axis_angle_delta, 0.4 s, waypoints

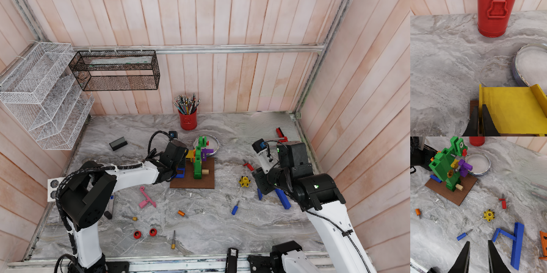R 233 -229 240, 59 32 -74, 48 -88 0, 19. L 434 64 72, 79 -4 -61, -5 -100 -1, 4. Camera -115 -55 858, 63 -1 -77, -3 -100 -1

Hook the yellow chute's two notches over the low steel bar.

right position: 0.0 0.0 0.0; rotation: -0.07 -0.46 -0.89 0.1; gripper: 1.9
left position: -0.3 0.2 -0.4; rotation: 0.54 0.84 0.02 1.0; gripper: 1.6
